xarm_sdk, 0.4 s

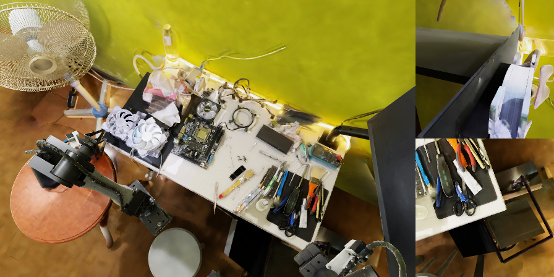R 272 -262 313, 47 2 -88, 0 -100 -2, 93. L 50 556 36, 88 31 -35, 32 15 94, 53. Camera 102 -20 1020, 24 26 -93, 73 -68 0
right.set_servo_cartesian([271.7, -261.5, 313.0, -178.7, -28.2, -0.8])
right.set_gripper_position(849)
left.set_servo_cartesian([50.3, 556.2, 35.6, 110.5, 1.6, 110.2])
left.set_gripper_position(482)

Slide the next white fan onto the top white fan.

right.set_servo_cartesian([271.8, -261.5, 313.2, -178.7, -28.3, -0.8])
right.set_gripper_position(850)
left.set_servo_cartesian([38.9, 525.4, 107.3, 110.7, -0.4, 109.4])
left.set_gripper_position(553)
